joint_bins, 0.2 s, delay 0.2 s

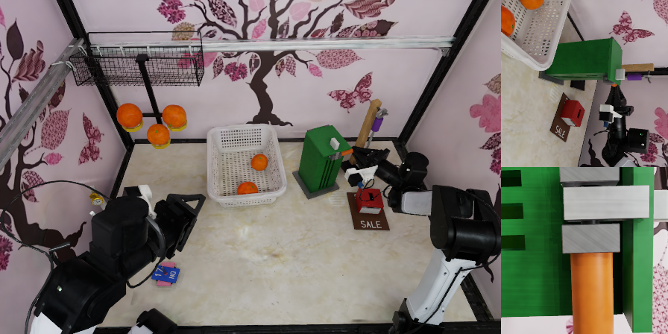R joints -11 111 54 57 -49 -90, 497 -263 204, 78 63 0, 0 1 100, 8. L joints -31 39 69 -54 0 -78, 180 188 369, 77 -48 -42, 23 -39 89, 60. Camera -139 77 873, 65 -1 -76, -2 -100 -1

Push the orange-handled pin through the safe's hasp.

120 122 120 131 120 128 92 128 128 128 128 128 128 164
